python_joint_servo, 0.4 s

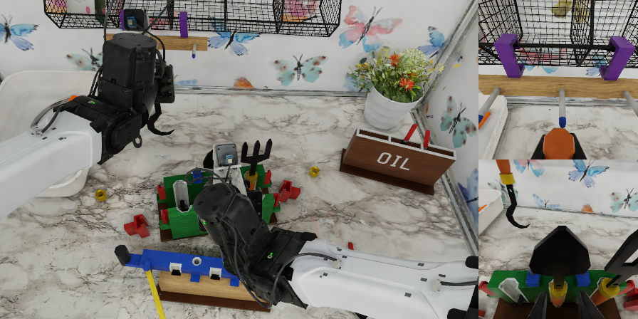R joints 53 97 54 13 39 19, 350 -16 159, 91 16 -39, 17 -98 0, 31. L joints -26 110 89 -1 -24 -10, 538 116 255, 94 -1 -33, 0 -100 1, 20. Camera 1 -4 698, 59 -7 -80, -3 -100 6
right.servo_j([0.924, 1.689, 0.938, 0.220, 0.674, 0.338])
right.gripper.move(0.031)
left.servo_j([-0.461, 1.920, 1.553, -0.009, -0.418, -0.182])
left.gripper.move(0.020)

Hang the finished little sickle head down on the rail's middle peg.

right.gripper.move(0.032)
left.servo_j([-0.460, 1.930, 1.564, -0.003, -0.411, -0.179])
left.gripper.move(0.000)
